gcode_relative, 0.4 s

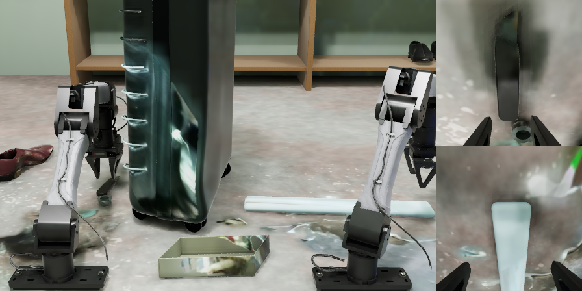R 343 -547 106, 0 1 -100, -100 8 0, 92. L 479 314 54, -2 -1 -100, -14 -99 1, 44. Camera -1019 -22 663, 94 0 -33, 1 -100 0

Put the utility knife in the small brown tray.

T1 G91 G1 X0.0 Y0.0 Z0.0 A0.0 B0.0 C0.0 S92.0
T2 G91 G1 X3.6 Y-0.2 Z-16.6 A0.0 B0.1 C0.0 S49.7
